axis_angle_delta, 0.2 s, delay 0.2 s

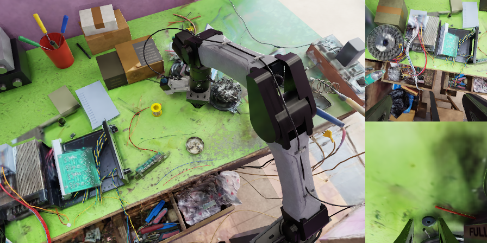R 439 -254 13, -1 -1 -100, 74 -67 0, 33. L 277 271 314, 51 0 -86, -2 -100 -1, 92. Camera 120 22 701, 37 -25 -89, -56 -83 0

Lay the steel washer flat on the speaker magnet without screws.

right position: -0.2 0.3 -0.2; rotation: 0.85 0.53 0.00 0.7; gripper: 2.2
left position: 0.0 0.0 0.0; rotation: -0.15 -0.98 -0.15 0.1
